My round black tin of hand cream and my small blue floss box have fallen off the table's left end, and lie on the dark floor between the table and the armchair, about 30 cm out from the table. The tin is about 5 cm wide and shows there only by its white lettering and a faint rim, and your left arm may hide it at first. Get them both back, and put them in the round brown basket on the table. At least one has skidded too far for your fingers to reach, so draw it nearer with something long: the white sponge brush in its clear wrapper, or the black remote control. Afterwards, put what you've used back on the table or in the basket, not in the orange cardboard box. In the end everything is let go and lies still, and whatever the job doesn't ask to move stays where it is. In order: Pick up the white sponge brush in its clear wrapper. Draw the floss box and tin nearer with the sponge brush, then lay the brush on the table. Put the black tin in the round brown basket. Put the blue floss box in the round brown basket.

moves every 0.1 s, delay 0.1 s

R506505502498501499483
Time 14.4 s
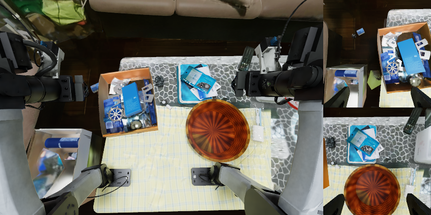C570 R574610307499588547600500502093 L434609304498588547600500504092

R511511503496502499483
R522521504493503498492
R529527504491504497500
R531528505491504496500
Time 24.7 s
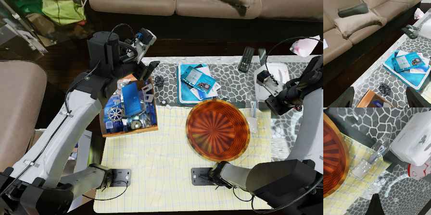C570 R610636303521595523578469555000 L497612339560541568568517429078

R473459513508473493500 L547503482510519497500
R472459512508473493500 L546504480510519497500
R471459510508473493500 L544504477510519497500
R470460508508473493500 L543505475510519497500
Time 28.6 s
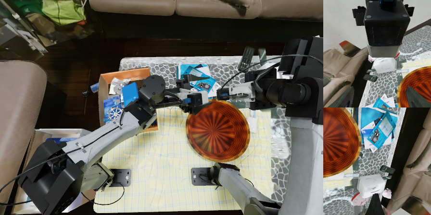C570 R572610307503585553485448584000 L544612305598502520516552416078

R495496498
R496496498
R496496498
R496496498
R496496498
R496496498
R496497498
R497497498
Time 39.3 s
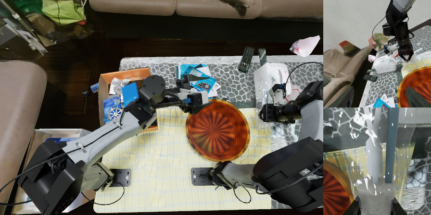C570 R615658296504598520600497492040 L544612305598502520516552416078

R488457521507469489490
R488456520507469489490
R486455519507469489490
R485455518507469488490
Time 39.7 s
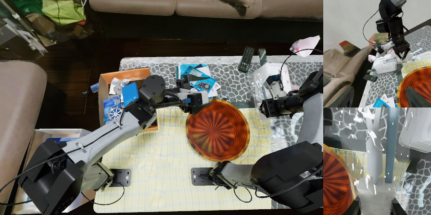C570 R612648302504597524597490523040 L544612305598502520516552416078

R484455516508469488490
R483455515508469488490
R482456514508469488490
R480456513508469488490
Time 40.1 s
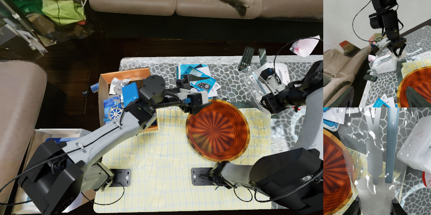C570 R607639307505596529585481548040 L544612305598502520516552416078

R479456511508470488490
R479456509508470488490
R478456508508470488490
R477456507508470488490
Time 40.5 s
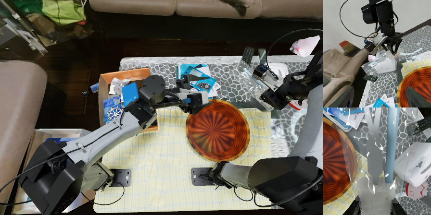C570 R602631310503594534567473569040 L544612305598502520516552416078

R476457506508470487490
R476457504509470487490
R475458502509470487490
R475458500509470487490
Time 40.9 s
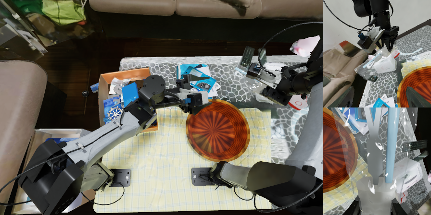C570 R596622312502592538543465583040 L544612305598502520516552416078

R474459499508470487490
R470463497508470488490
R466467495509469489490
R463475493508472491490
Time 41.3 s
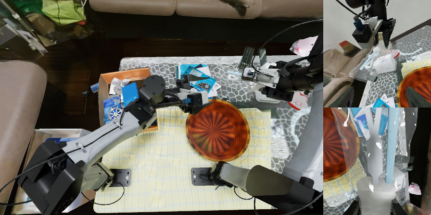C570 R589615312500591542519459589040 L544612305598502520516552416078

R464481492507476493490
R468487491506481495490
R478492492504487497490
R481495493503490498490
